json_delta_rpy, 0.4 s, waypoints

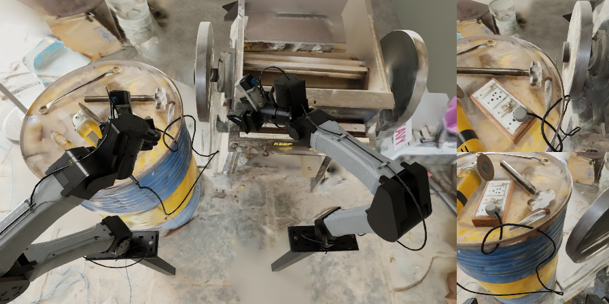R 331 -48 250, 50 75 -44, 83 -56 -1, 73. L 246 221 314, 90 8 -44, 7 -100 -2, 72. Camera -157 6 880, 48 -3 -88, -4 -100 2

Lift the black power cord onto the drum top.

{"right": {"position": {"x": -0.7, "y": 0.8, "z": 0.1}, "rotation": {"roll": 0.0, "pitch": 0.0, "yaw": 0.1}}, "left": {"position": {"x": 0.7, "y": -2.4, "z": 7.5}, "rotation": {"roll": -0.2, "pitch": -0.8, "yaw": 0.4}, "grip": 0.80}}
